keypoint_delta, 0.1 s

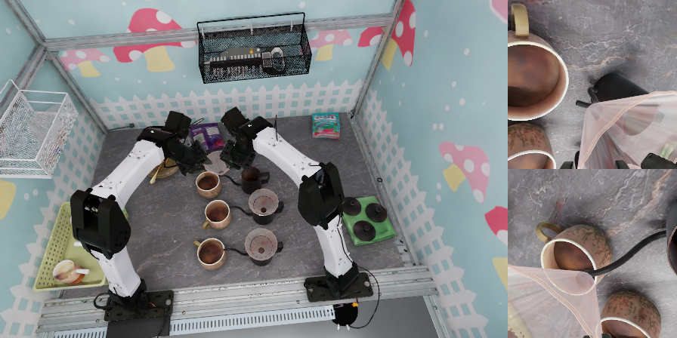R -96 766 517, -41 91 12, 85 42 -31, 6. L -174 757 516, 43 87 26, 74 -50 45, 25. Camera 933, -2 84 55, 100 2 0

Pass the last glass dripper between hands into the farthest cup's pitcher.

R498495502500499500489495504 L490486493501501500493504495
